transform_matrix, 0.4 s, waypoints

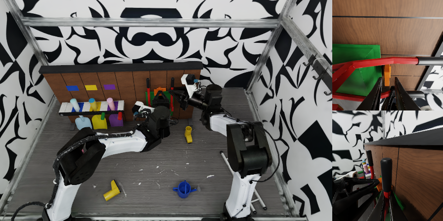R 478 -95 257, 46 89 1, 89 -46 -1, 11. L 466 -46 240, 100 5 0, 0 3 100, 29. Camera -127 -58 870, 63 -2 -78, 0 -100 2
right matrix: 0.000 0.888 0.459 0.478 -0.017 -0.459 0.888 -0.095 1.000 -0.008 0.015 0.257; gripper: 0.011
left matrix: -0.054 0.003 0.999 0.466 0.998 0.027 0.054 -0.046 -0.027 1.000 -0.004 0.240; gripper: 0.029

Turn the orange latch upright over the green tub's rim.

right matrix: 0.003 0.888 0.459 0.479 -0.016 -0.459 0.888 -0.095 1.000 -0.010 0.013 0.257; gripper: 0.000
left matrix: -0.051 0.005 0.999 0.476 0.998 0.022 0.051 -0.047 -0.022 1.000 -0.006 0.237
